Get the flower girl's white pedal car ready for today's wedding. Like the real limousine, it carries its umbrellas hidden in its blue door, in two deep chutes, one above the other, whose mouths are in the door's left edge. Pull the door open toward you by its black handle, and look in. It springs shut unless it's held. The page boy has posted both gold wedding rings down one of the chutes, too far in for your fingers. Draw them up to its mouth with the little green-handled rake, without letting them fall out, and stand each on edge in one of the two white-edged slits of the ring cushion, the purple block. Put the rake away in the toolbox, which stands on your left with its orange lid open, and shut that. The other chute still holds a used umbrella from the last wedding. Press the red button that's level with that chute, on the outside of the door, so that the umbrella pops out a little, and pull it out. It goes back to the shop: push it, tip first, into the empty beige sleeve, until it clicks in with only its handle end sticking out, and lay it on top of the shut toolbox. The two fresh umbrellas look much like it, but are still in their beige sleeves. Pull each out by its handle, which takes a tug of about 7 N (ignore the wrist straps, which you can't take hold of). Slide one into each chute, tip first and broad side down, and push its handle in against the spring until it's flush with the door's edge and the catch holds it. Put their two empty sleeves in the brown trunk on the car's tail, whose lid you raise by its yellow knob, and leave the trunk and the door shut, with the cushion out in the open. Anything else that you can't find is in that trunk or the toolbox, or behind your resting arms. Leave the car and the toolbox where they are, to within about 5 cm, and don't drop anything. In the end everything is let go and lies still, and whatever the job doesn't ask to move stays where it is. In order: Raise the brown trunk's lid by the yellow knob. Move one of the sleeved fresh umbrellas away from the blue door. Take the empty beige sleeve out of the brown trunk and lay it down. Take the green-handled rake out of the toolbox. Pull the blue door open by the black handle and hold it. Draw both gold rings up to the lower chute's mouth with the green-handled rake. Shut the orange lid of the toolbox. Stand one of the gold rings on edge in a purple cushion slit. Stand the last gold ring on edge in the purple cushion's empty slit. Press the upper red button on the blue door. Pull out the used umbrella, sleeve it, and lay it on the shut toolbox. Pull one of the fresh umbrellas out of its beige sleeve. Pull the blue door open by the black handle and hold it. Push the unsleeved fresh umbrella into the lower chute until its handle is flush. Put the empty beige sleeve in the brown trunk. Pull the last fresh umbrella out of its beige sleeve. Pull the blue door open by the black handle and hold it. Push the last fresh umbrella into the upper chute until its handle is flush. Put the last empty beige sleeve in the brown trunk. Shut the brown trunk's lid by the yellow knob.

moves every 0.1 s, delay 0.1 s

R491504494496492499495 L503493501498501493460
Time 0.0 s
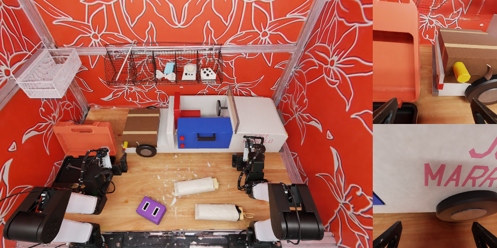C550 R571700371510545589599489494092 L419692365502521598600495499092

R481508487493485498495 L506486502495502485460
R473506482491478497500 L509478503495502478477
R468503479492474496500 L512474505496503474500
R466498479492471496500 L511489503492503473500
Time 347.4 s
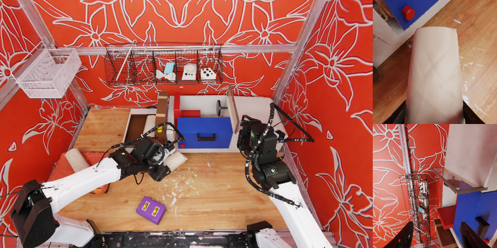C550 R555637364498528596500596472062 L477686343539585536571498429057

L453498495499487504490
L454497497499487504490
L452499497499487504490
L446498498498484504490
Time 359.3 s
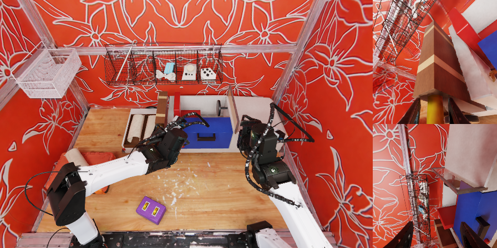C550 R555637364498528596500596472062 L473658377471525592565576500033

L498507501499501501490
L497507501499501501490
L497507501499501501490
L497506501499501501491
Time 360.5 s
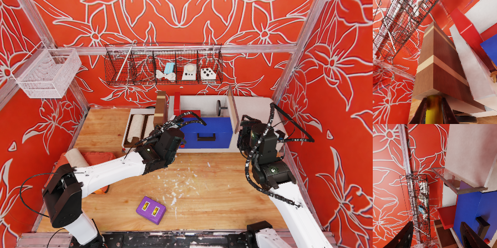C550 R555637364498528596500596472062 L471657377473526593570571500018

L475499498500502473500
L473501499500503470500
L474502499501503470500
L476504499501503470500
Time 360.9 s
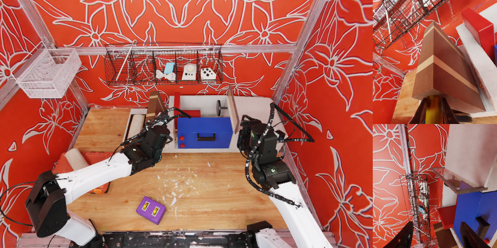C550 R555637364498528596500596472062 L462657377479532593585553500018

L477505499501503470500
L479506499501504470500
L480507499501504469500
L481508500502505469500
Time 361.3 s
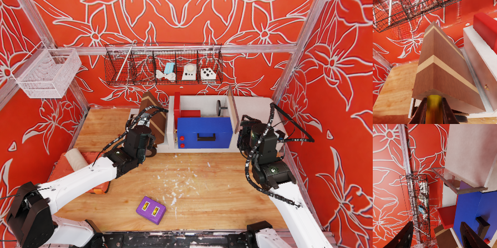C550 R555637364498528596500596472062 L453659376488536593595530501018

L483509500502505469500
L485510500503505469500
L486510500503505470500
L487510500504505470500
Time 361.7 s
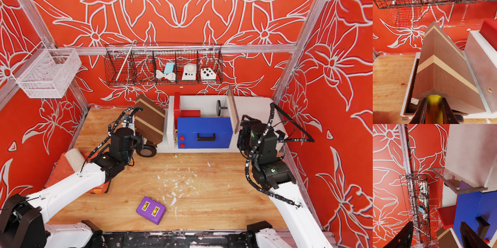C550 R555637364498528596500596472062 L444663376498537593600504501018

L489510500504506470500
L490510500504506470500
L492510500505506470500
L494513500505506470500
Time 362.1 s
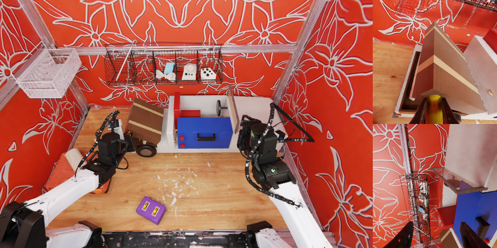C550 R555637364498528596500596472062 L437669376507536593597478502018

L495516501504506470500
L497515501505506470500
L498514500506506471500
L500512500507506471500
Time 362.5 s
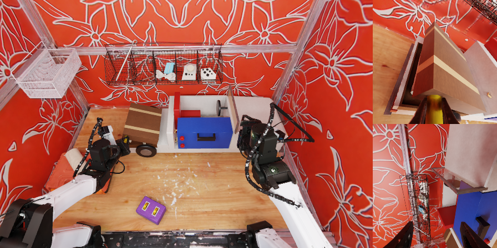C550 R555637364498528596500596472062 L432677376516533593588453502018

L502510499507506471500
L502514498506506473500
L501518497504505475500
L501518496501503484500
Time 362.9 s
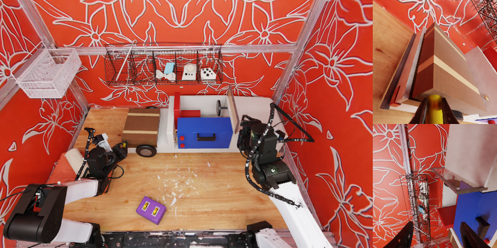C550 R555637364498528596500596472062 L429686376524526594573431501018

L501521494496502492500
L503511496494502502500
L503501498494502510500
L503502498493501510532
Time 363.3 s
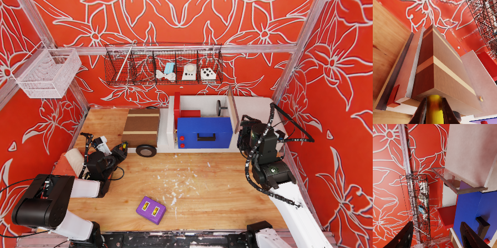C550 R555637364498528596500596472062 L429687376526522594568426499019

L502503498495501508533
L501503497498501505520
L500500498500501504500
L500495499502501503500
